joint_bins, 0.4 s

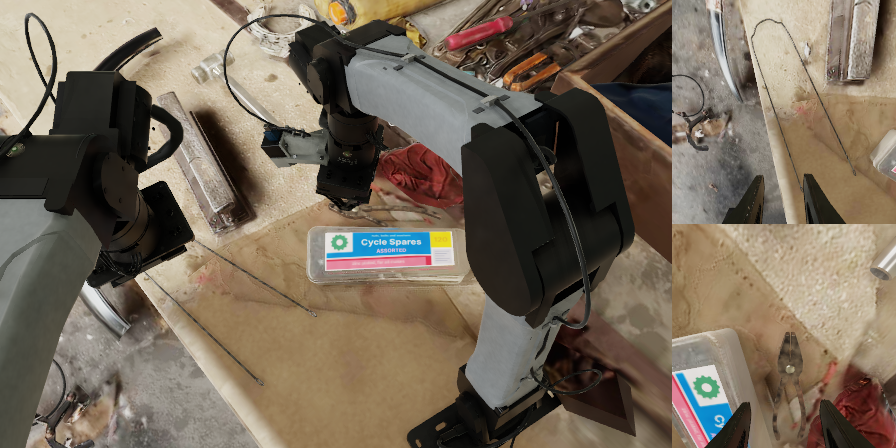R joints 1 103 80 -65 0 -46, 337 -207 77, 3 0 -100, 73 -68 2, 52. L joints -29 97 91 -70 -9 -30, 327 56 176, 29 1 -96, 3 -100 -1, 29. Camera 22 -8 681, 40 -23 -89, -50 -87 0

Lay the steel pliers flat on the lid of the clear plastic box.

128 128 124 133 127 128 145 128 128 128 128 128 128 83
